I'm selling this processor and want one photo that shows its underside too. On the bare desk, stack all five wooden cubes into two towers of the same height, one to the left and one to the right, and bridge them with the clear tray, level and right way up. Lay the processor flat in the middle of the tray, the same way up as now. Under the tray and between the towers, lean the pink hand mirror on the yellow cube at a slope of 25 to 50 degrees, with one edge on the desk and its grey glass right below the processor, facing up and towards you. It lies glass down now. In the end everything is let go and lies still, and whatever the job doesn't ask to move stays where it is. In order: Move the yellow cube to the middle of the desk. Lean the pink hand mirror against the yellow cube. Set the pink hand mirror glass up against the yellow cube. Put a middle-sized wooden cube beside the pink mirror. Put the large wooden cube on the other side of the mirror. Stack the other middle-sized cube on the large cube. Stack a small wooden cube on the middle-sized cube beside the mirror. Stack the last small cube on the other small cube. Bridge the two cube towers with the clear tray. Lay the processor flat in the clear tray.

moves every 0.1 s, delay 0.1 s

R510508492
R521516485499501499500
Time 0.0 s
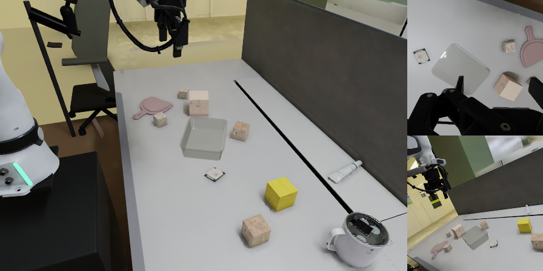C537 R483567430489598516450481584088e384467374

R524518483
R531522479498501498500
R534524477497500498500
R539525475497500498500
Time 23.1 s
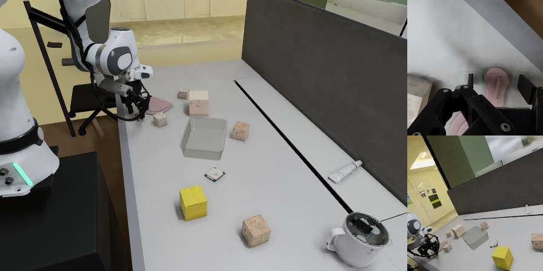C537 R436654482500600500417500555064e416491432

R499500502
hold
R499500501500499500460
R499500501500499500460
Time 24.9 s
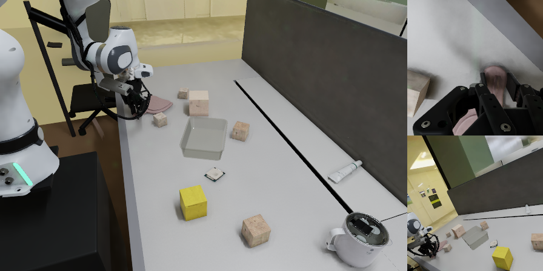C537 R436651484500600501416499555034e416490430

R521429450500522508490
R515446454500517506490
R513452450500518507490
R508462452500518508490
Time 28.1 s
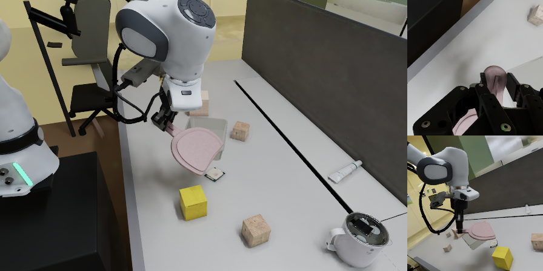C537 R482607401471589535551483584034e410469380

R517495477503520510490
R519497473503521510490
R521498471503523510490
R518498476503520509490
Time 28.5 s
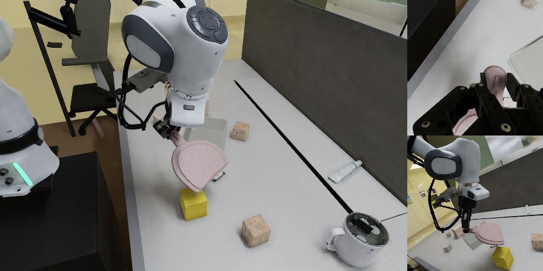C537 R487607391472587541567487573034e415470378

R519501473503521509490
R521503471504522510490
R519503476504520509490
R520508474504520509490
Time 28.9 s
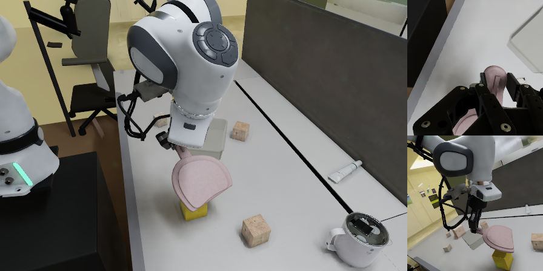C537 R492608382475585547580491559034e421472376

R521513473503521510490
R520514475503520509490
R517521480503517508490
R514524487503513507490
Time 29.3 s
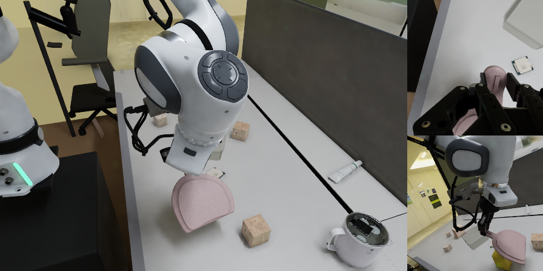C537 R498613372479583551590496544034e430476375

R511524493503510506490
R509521496503508505490
R509514499503507503490
R507511501503505502490
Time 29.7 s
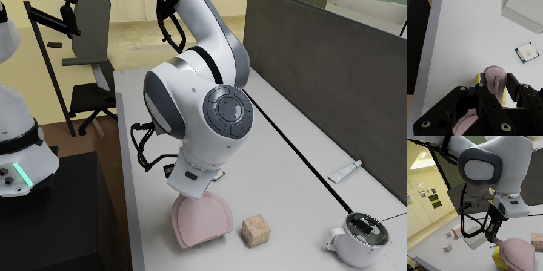C537 R499621369479582553593500537034e437481374

R507508502503504501490
R506506503503504500490
R505506503503503500490
R505506503503503500490
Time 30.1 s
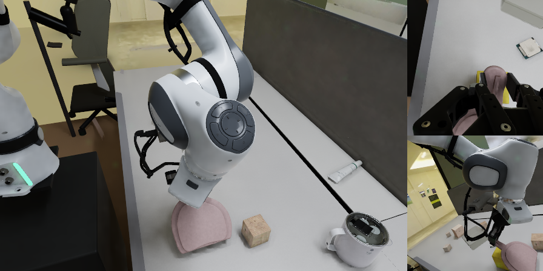C537 R500624368479581554594501535034e441484374

R505507503502502499490
R506507503502502499490
R506504503502502499490
R506501503502502499490
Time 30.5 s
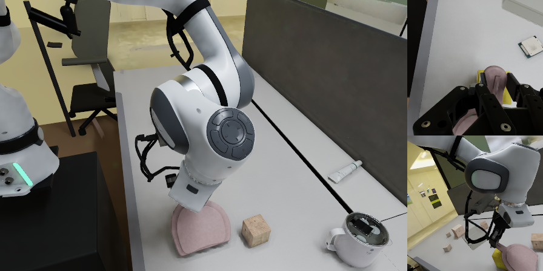C537 R500627368478581554594502535034e443485374

R506499503502503499490
R506498503502503498490
R505498503502503498490
R505498503502503499490
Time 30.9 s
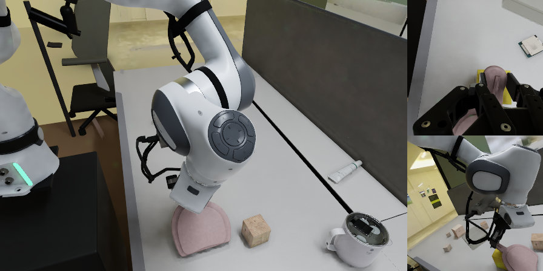C537 R500628368478581554594502535034e443486374

R503498502
R502498501
R501498501
R501498501
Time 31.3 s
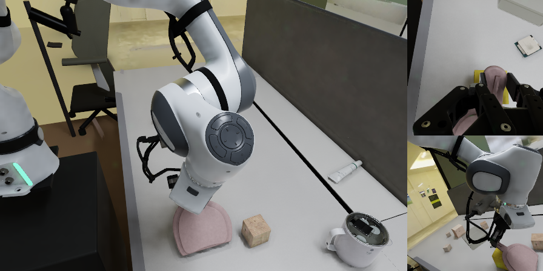C537 R501627369480581556594501533034e443486373

R500499501
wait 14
R500501500
R500504500
R500506500
R500508500
R500508500
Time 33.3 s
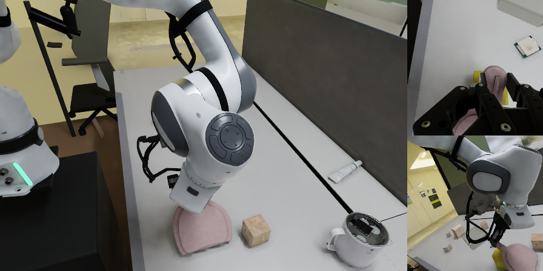C537 R501627369480580556594501533034e443486373

R501507500
R502506500
R502505500
R502504500500499499536
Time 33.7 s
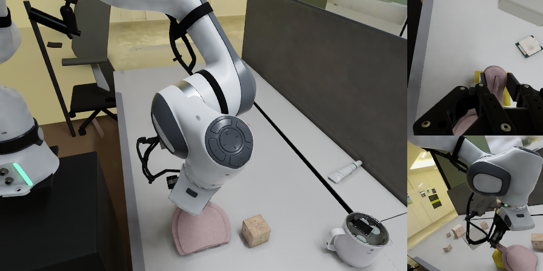C537 R501628369480580556595501533034e444486373

R502504500500499499536
R502504499500499499536
R502504499500499499529
R501503499500500499519
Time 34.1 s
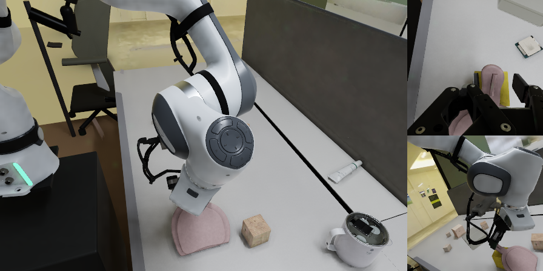C537 R501629369480580557594501533055e444486373

R501502499499500499510
hold
hold
hold
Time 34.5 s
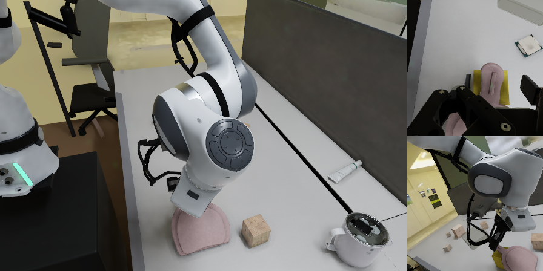C537 R501629369480580556594500533070e445487373

hold
hold
hold
hold
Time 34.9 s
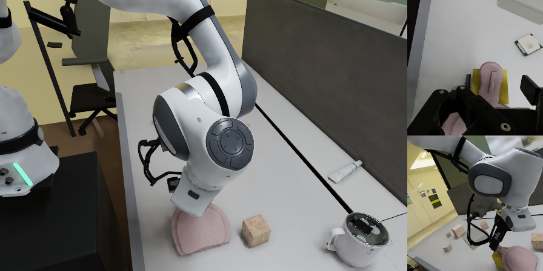C537 R502630369480580556594500533070e444487374

R498500500493500498500
R498501500485500495500
R496500502479500494500
R493497504476500494500
R491493504475500494500
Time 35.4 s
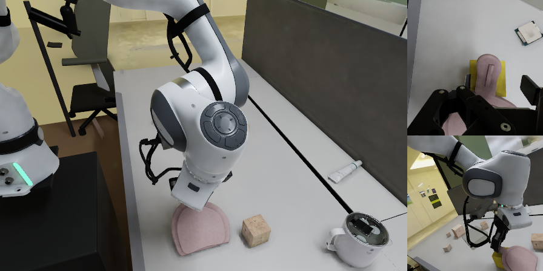C537 R504632368486588544594499533070e442485377

R490492502475501493500
R489492500475501493500
R489493498475501493500
R489494498476501493500
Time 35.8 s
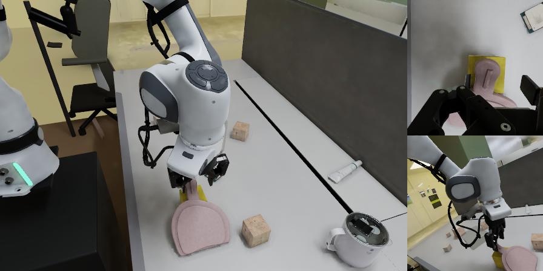C537 R504633368493598519594500534070e436480384

R491495499476502492500
R491496499476502492500
R492497500476502492500
R493498500476501492500
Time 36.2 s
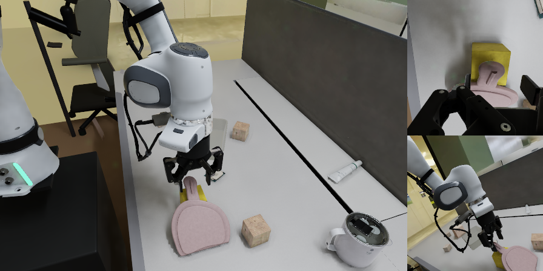C537 R503632368502600494594500534070e432479393

R496500498475501492500
R498502495474501492500
R501502492472501491500
R503501489471500491500
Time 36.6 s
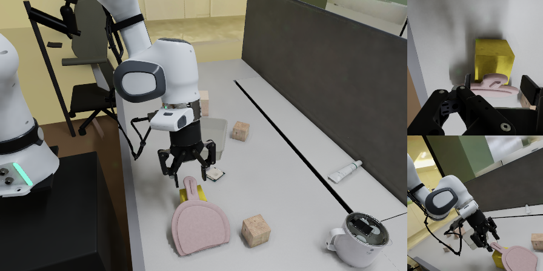C537 R500632370510596473594500533070e427482410

R505500486469500490500
R507498485469500489500
R508496485469500489500
R510494485469500488500
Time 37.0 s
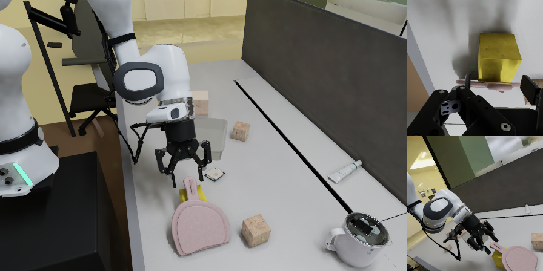C537 R499634370516585451594501533070e420496434

R511493486468500488500
R512492488476501491500
R512492490483501493500
R511494492490501496500
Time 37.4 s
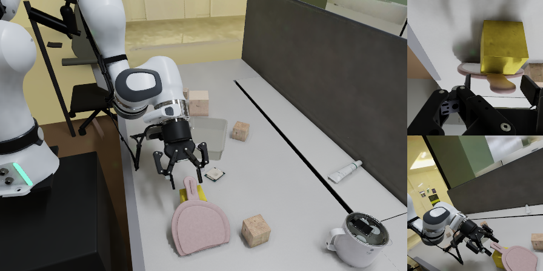C537 R499633368524569432594501535070e408514451

R507496494495502498500
R505497497498503499500
R503498499499503499500
R503498500
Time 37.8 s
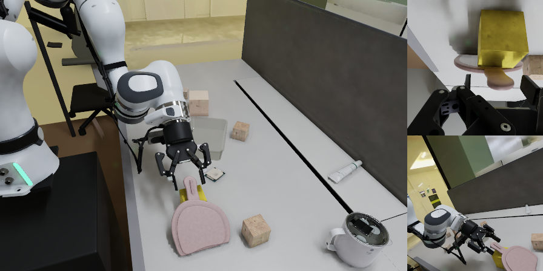C537 R501633366526564428594500535070e406521455

R502498500
R501498499
hold
hold
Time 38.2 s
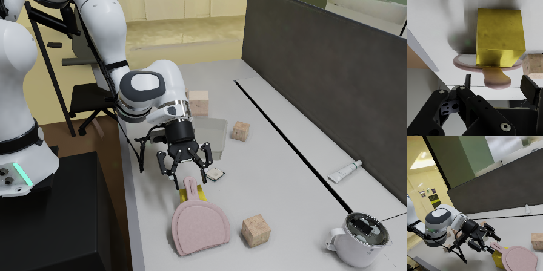C537 R501632366525564428594500533070e406521455

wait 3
R497501505
R495502509
R495502509
R496502508
R497502505
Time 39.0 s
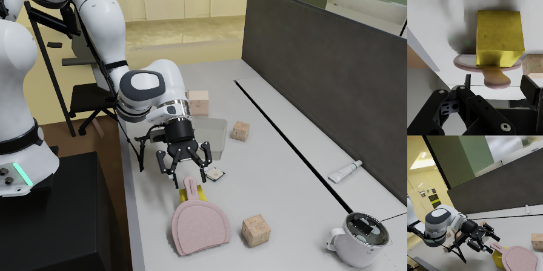C537 R501632368525564427594500533070e405521455

R498502502
R498502501
R498502501
R498502501500500500460
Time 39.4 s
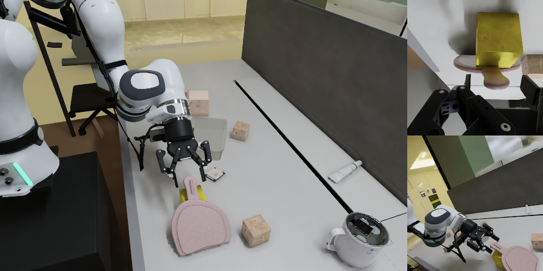C537 R501632368526564427594500533070e404521455

R498502501500500500460
R498502501500500500460
R499501501500500500460
R499500500500500500460
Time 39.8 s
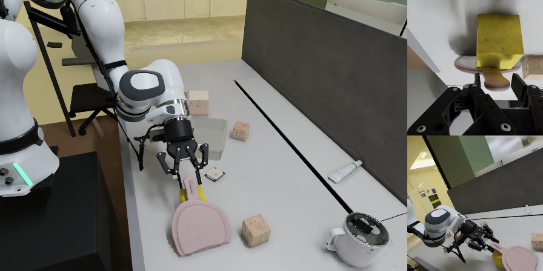C537 R500633368525564427594500533043e404521455

R500499500500500500462
R500499500500500500466
R500499500500500500466
R500499500500500500466
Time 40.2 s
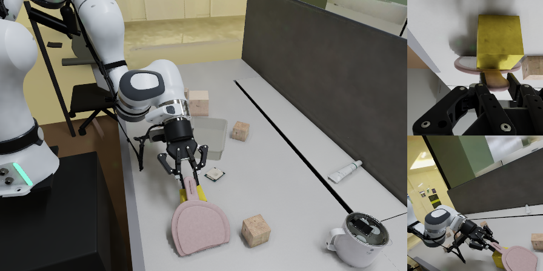C537 R500633368525564427594500533034e403521455

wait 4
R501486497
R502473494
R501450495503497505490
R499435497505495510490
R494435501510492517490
